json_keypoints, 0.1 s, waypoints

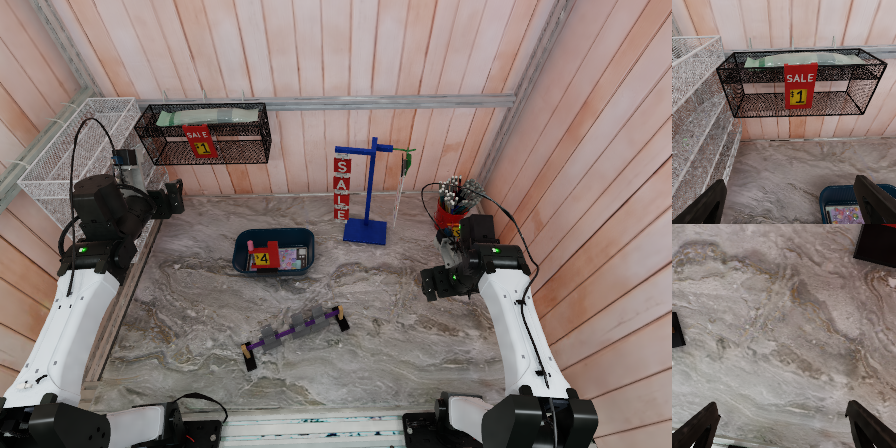R 263 -312 201, 34 8 -94, 15 -99 -2, 90. L 427 320 389, 97 0 -25, 0 -100 0, 90. Camera -114 -51 893, 64 -2 -77, -3 -100 0
{"right": {"points": [222.3, -320.9, 313.3, 254.5, -257.3, 202.1, 271.4, -366.4, 199.5]}, "left": {"points": [310.3, 320.2, 418.4, 426.5, 265.0, 388.9, 426.6, 375.1, 388.6]}}

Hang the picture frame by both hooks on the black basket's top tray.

{"right": {"points": [223.4, -328.8, 319.0, 262.6, -269.6, 207.4, 272.3, -380.4, 207.5]}, "left": {"points": [310.3, 321.4, 418.0, 426.1, 264.7, 389.0, 427.2, 375.5, 388.4]}}
